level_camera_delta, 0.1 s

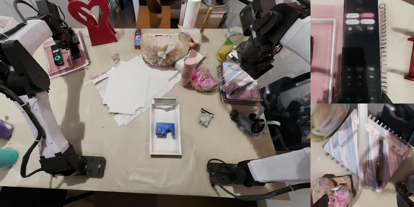R 330 399 306, 41 88 25, 54 -1 -84, 80. L -463 510 558, -26 81 52, 90 1 44, 45. Camera 580, -2 93 37, 100 2 0

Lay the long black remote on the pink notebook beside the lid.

R500500500500500500501 L498521500499500500489
